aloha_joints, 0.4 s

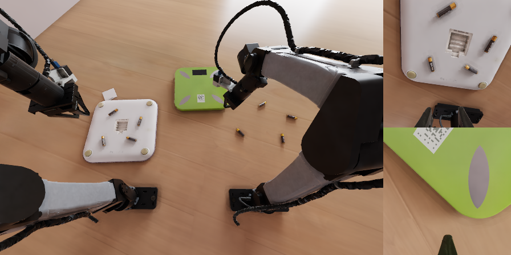R joints 8 109 79 -57 -16 -36, 355 -134 73, 3 28 -96, 70 -69 -18, 0. L joints 26 91 89 -89 1 11, 242 344 199, -1 -3 -100, 26 -96 3, 29. Camera 54 4 556, 38 1 -92, 2 -100 0
[0.446, 1.592, 1.554, -1.553, 0.020, 0.188, 0.31, 0.135, 1.898, 1.386, -0.989, -0.274, -0.625, 0.00]

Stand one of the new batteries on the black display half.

[0.446, 1.592, 1.553, -1.553, 0.020, 0.188, 0.30, 0.147, 1.847, 1.351, -1.146, -0.074, -0.538, 0.30]
